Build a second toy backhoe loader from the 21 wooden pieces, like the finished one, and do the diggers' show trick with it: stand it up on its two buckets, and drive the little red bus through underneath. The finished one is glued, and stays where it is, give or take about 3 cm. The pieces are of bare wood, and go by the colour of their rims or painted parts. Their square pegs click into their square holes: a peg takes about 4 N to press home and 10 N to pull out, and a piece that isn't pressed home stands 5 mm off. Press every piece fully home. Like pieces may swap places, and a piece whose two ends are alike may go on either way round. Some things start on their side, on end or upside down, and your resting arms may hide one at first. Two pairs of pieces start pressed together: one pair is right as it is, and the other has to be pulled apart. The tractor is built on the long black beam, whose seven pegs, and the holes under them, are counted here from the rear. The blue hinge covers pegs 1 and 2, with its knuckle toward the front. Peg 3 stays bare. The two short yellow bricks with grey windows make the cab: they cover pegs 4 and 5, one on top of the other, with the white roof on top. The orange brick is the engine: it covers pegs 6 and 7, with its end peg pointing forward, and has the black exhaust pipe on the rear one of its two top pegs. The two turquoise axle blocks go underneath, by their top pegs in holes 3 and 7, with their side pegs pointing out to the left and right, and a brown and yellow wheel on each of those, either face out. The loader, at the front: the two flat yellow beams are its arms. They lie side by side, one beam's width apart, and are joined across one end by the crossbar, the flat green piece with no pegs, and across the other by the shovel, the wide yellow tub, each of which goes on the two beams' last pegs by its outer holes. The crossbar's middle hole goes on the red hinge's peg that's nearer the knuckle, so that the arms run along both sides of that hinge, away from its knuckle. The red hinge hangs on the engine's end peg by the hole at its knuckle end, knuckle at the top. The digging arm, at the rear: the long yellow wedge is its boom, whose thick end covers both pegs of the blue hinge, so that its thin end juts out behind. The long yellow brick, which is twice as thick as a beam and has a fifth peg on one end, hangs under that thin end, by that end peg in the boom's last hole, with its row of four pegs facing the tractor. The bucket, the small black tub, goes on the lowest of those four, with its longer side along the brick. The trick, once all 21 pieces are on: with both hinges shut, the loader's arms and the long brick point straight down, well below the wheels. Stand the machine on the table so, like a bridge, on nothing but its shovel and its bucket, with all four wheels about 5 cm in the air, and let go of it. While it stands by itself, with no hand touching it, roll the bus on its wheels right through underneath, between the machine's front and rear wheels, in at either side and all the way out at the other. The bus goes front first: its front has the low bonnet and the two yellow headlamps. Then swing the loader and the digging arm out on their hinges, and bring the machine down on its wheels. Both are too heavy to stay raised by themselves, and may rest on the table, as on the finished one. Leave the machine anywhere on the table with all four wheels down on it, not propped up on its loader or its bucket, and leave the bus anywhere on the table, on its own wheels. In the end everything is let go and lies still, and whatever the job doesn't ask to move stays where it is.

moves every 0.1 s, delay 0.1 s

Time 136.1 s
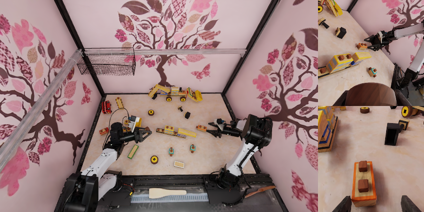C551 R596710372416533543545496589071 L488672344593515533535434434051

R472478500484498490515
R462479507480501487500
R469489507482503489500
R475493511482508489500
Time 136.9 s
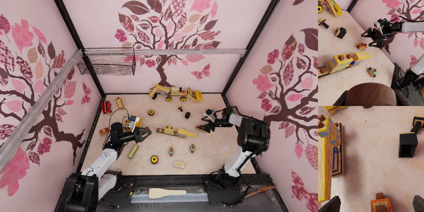C551 R575701375422555530547520586086 L488672344593515533535434434051

R478480522491515489500
R476479521491516489500
R474479521491518490500
R478480518494516490500
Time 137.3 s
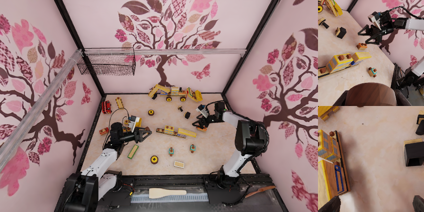C551 R564698379429565527557530576086 L488672344593515533535433434051

R474480516494518490500
R473481516492521490500
R480482515495518491500
R476480512495519491500
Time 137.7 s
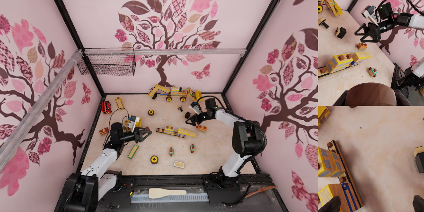C551 R553696380437573526568536564086 L488672344593515533535433434051

R474483510493521491500
R482484510496518492500
R477484507496519491500
R477488504494522490500
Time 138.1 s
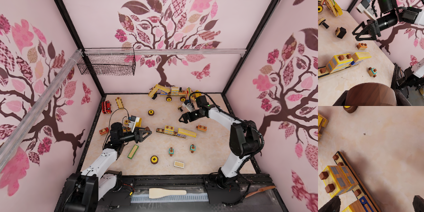C551 R544693380445579525577538551086 L488672344593515533535433434051

R472488501493525488500
R467489498493525488500
R472493494493527487500
R477494493493529486500
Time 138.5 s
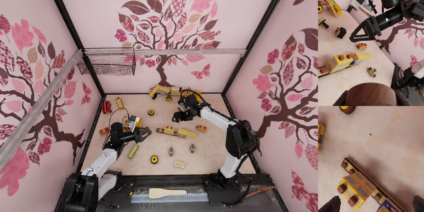C551 R531691376457587524588535531086 L488672344593515533535433434051

R482496490495530485500
R484496488496529484500
R489497484498529482500
R494496485500527482500
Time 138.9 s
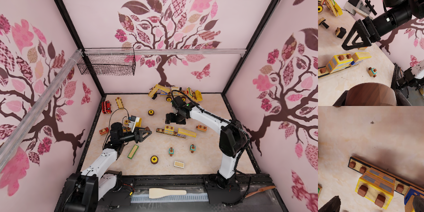C551 R521691369474594521597525507086 L488672344593515533535433434051

R501495491503522485500
R505494494505519485500
R506493496506517486500
R504493498507515486500
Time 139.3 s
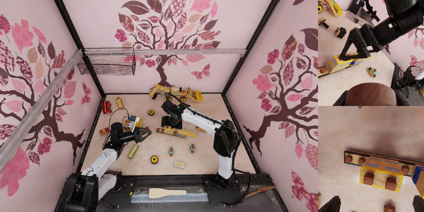C551 R519692363490598519599512488086 L488672344593515533535433434051

R503493497508512488500
R505492501508509490500
R507494505508507492500
R506496509509505493500
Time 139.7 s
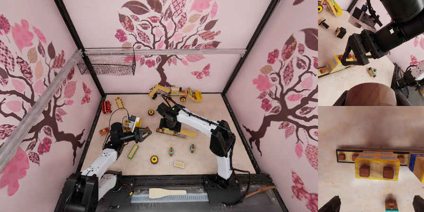C551 R519693360499598519598505480086 L488672344593515533535433434051

R505500510509504494500
R503502509509503494500
R503502509508502494500
R503501509508501494500
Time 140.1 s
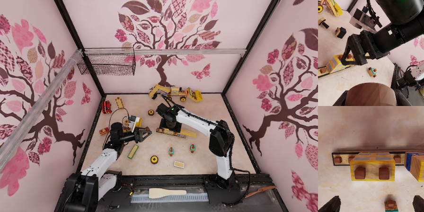C551 R519694360502598519597503476086 L488672344593515533535433434051

R503499509508500495500
R503497509508500495500
R502496509508499496500
R502496509508499496500
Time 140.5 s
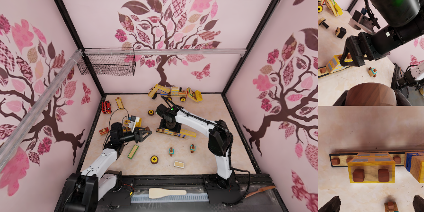C551 R520695360504598519597501475086 L488672344593515533535433434051

R502496508507499496500
R502496507506500497500
R503497506505500498500
R502498504503500499500
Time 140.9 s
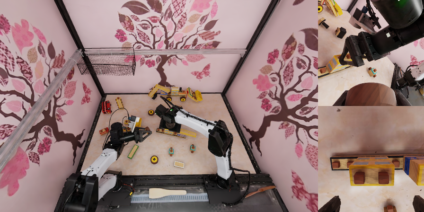C551 R520694361507597525597500476086 L488672344593515533535433434051

R501498502
hold
hold
hold
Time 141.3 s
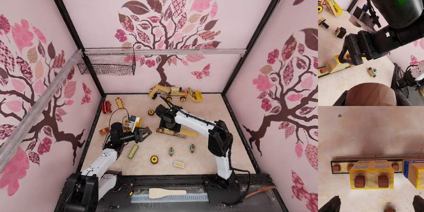C551 R520694362507596526597499476086 L488672344593515533535433434051

R498502503
R497505507
R498513508
R499520508
R499524508
R501526508
R500520509
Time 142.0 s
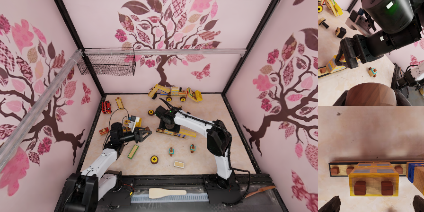C551 R519699363507596526597499476086 L488672344593515533535433434051

R501518509
R501516508
R502516507
R502516506
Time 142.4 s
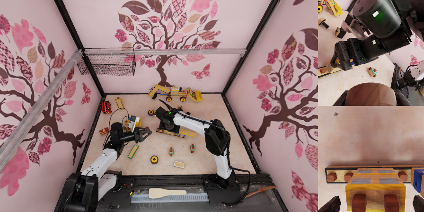C551 R519703364507596527597500476086 L488672344593515533535433434051

R502516506
R502515505
R502513505
R502511504
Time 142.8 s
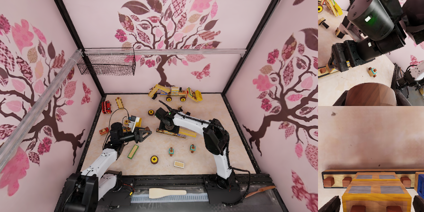C551 R519706365506596527597500476086 L488672344593515533535433434051

R502509504
R503509503
R503509503
R503509502
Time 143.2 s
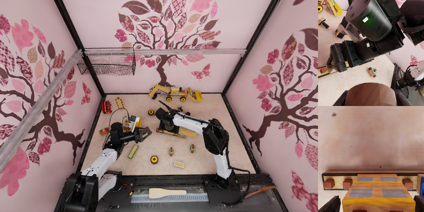C551 R519706366506596528597501476086 L488672344593515533535433434051

R503509502
R503509502
R503508502
R502505500
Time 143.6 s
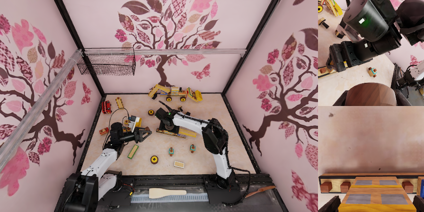C551 R520708366507596527597499476086 L488672344593515533535433434051

R500502499499500500463
R498500499500500501463
R498499499500500501480
R499499498499500500487
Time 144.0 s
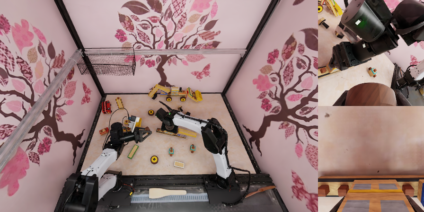C551 R520709367507596526597499476063 L488672344593515533535433434051

R499499498499500500487
R499499499499500500487
hold
hold
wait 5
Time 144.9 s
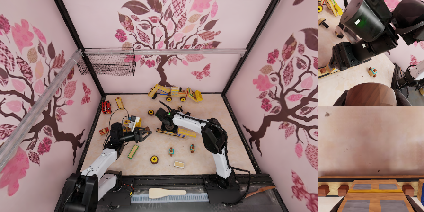C551 R520709366507596526597499476063 L488672344593515533535433434051

hold
R497481504503500502490
R495463507505500503490
R506458498505500502490
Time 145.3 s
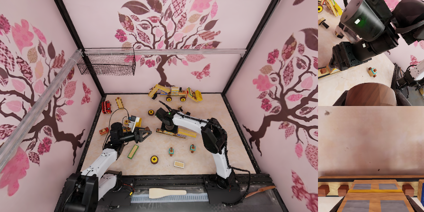C551 R520707366507597525597499476063 L488672344593515533535433434051

R517458488504501501490
R522467484
R529468478
R531471476504501501490
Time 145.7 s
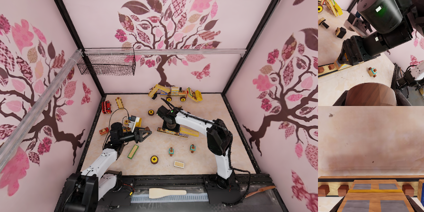C551 R523700363507597525597499476063 L488672344593515533535433434051

R532473475504501501490
R532473475504501501490
R532476475505502502490
R531481475504502501490
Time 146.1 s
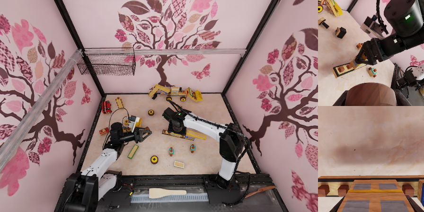C551 R533694354507597525597499476063 L488672344593515533535433434051

R533484473504502501490
R532486474504502501490
R531489476504502501490
R527493480504502501490
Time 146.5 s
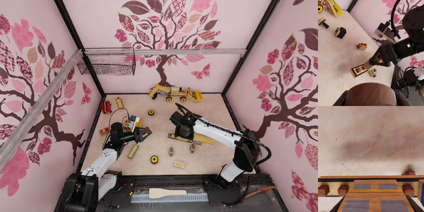C551 R541692345507597525597499475063 L488672344593515533535433434051

R523498483504502501490
R518500488504502501490
R511504494504502501490
R504505500504502501490
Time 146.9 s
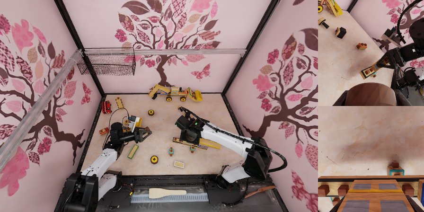C551 R548692339508597524597498475063 L488672344593515533535433434051

R501507503504502501490
R501507504504501501490
R501507503504501501490
R501507501503501500490
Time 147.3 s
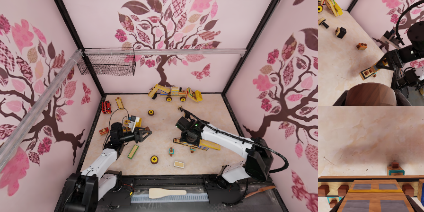C551 R548695339508597524597499474063 L488672344593515533535433434051

R500507500502501501490
R499505500
R499504499502500500490
R499503500
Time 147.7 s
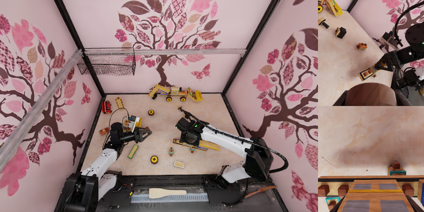C551 R548696339507597524597499474063 L488672344593515533535433434051

R499503500
R500502500
R500502500
hold
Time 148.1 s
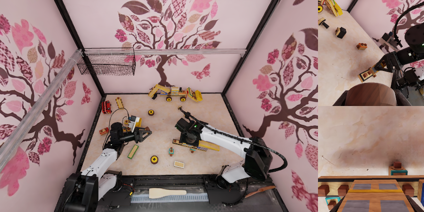C551 R548696338507597524597499475063 L488672344593515533535433434051

hold
hold
R501501501
R502500501
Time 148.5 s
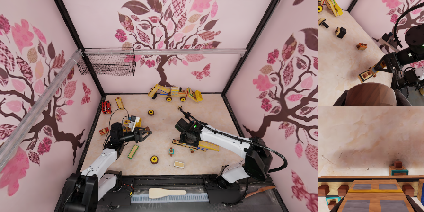C551 R547697338507597524597499475063 L488672344593515533535433434051

R502499502
R502498502
R502497502
R501496502
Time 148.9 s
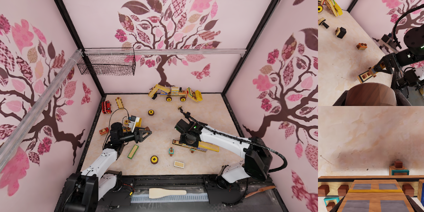C551 R547698338508597524597499474063 L488672344593515533535433434051

R501496502
R501497501
R500498501
hold
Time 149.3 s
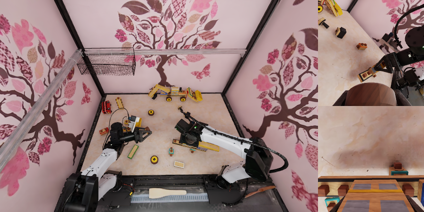C551 R548697338508596526597499474063 L488672344593515533535433434051

hold
hold
R500500500
R501500500
hold
R501501499
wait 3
R501502499
R501502499
hold
hold
R499501500
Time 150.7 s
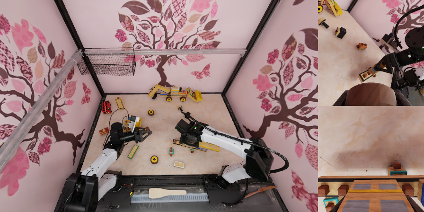C551 R548697338508596526597499474063 L488672344593515533535433434051

hold
R500502500
hold
hold
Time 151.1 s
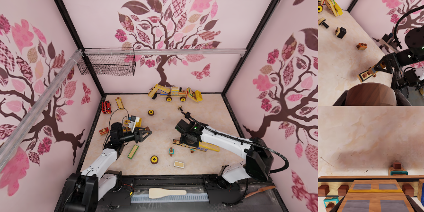C551 R548697338508596526597499474063 L488672344593515533535433434051

R499501500
R500501500
R500502500
R500502500
hold
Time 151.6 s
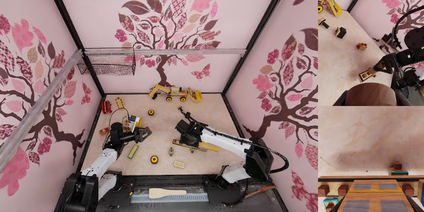C551 R548698338507596526597499474063 L488672344593515533535433434051

R500502500
R500502500
R500502500
R500503500
R500503500
R500503500
R500504500
R500504500
R500505500
R499509499498499500490
R497514498
R497518494496499500490
R496522491493499500490
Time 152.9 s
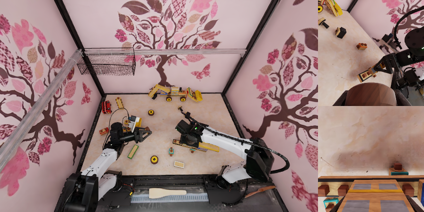C551 R548698338507596527597500474063 L488672344593515533535433434051

R497522492493499500490
R497522492493500500490
R497522492493500500490
R496522492493499500490
R497522492493499500490
R497522492493499500490
R497522492493500500490
R497522492493500500490
R497522492493499500490
R497522492493499500490
R497522492493499500490
R496522492493500500490
R497522492493500500490
R496515497496499500490
R496508502499499500490
R497506501
R498504500498499499490
R498504500
R498505500
R498505500
R498505500
R498505500
R498505500
R497505500
R497505500
R498505500
R498505500
R498505500
R498504500
R497504500
R497491504501500501490
R496477507504500503490
R498483504502500501490
R500491499500500500490
R502494498
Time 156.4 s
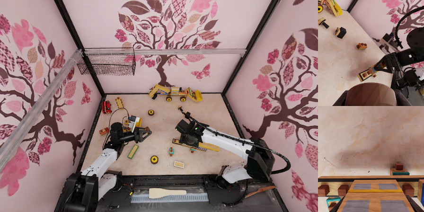C551 R547697339506596528597502475063 L488672344593515533535433434051

R497492499500498499490
R493490500500497500490
R492489500501497500490
R493490500500497500490
R496493499
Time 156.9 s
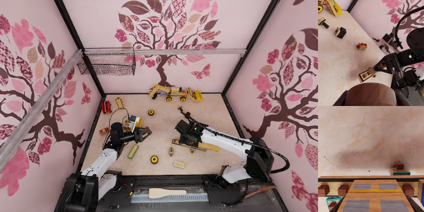C551 R547697338506596528597501476063 L488672344593515533535433434051

R500496499498499499490
R501498498
R501498498
R501497498
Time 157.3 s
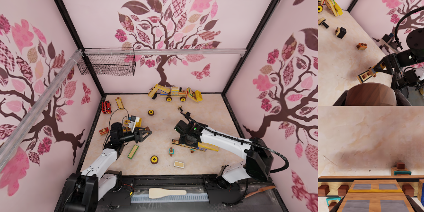C551 R547697338507596527597500476063 L488672344593515533535433434051

R502496498
R502497499498500500490
R502497499
R502497499
R502497499
R502497498
R501497498
R501497498
R500497499
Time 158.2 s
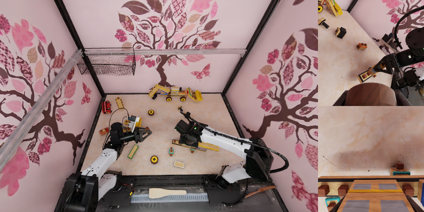C551 R547697338507596526597500476063 L488672344593515533535433434051

R499496500
R498496501
R498496502
R498497502
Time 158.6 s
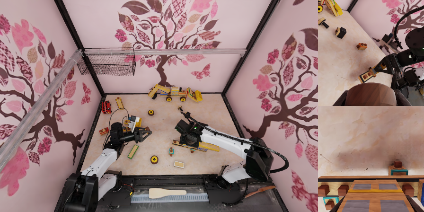C551 R547697337507597525597499476063 L488672344593515533535433434051

R499498501
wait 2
R500500501
R501500501
hold
R501500501501501500490
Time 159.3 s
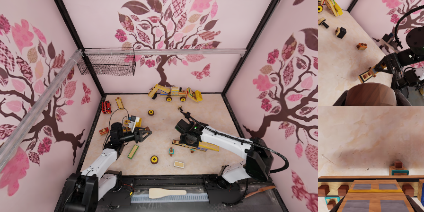C551 R547697338507597525597499476063 L488672344593515533535433434051

R501501501
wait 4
R501502500
R502502500
R502502499
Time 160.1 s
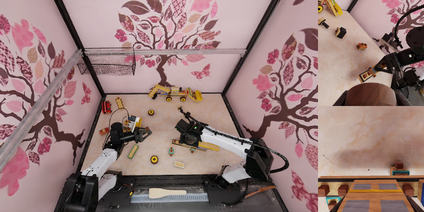C551 R547697338506596526597500476063 L488672344593515533535433434051

R503503499
R502502499
R502502500
hold
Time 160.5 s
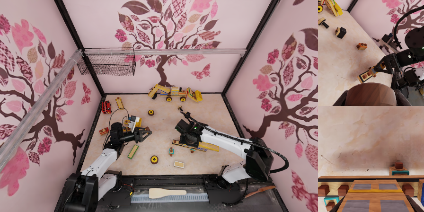C551 R547698338507596525597500476063 L488672344593515533535433434051

hold
R501500501
R500501501
hold
hold
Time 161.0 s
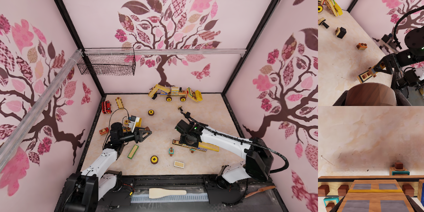C551 R547698338507596526597500476063 L488672344593515533535433434051

R501501500
R501502500
R501502499
R500502500
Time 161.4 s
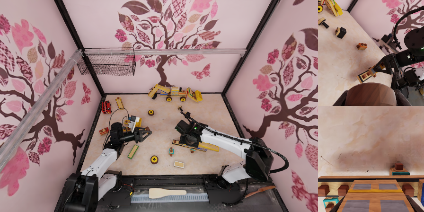C551 R548698338507596526597500475063 L488672344593515533535433434051

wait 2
R500502500
R500502500
R500503500
R499506500
